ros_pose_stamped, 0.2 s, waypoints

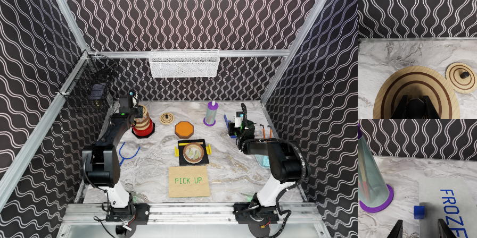R 465 -269 97, 92 9 -38, 10 -100 -1, 39. L 499 301 190, 79 0 -61, 0 -100 0, 18. Camera -124 53 879, 62 1 -78, 0 -100 -1
right_pose: {position: {x: 0.4654, y: -0.2688, z: 0.0974}, orientation: {x: -0.829, y: -0.039, z: -0.557, w: 0.029}}
right_gripper: {position: 0.0389}
left_pose: {position: {x: 0.4987, y: 0.3006, z: 0.1904}, orientation: {x: 0.898, y: 0.000, z: 0.441, w: 0.002}}
left_gripper: {position: 0.0185}

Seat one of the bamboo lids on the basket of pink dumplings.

right_pose: {position: {x: 0.4657, y: -0.2690, z: 0.0977}, orientation: {x: -0.829, y: -0.038, z: -0.557, w: 0.029}}
right_gripper: {position: 0.0399}
left_pose: {position: {x: 0.4902, y: 0.2997, z: 0.1757}, orientation: {x: 0.905, y: -0.005, z: 0.425, w: 0.000}}
left_gripper: {position: 0.0047}
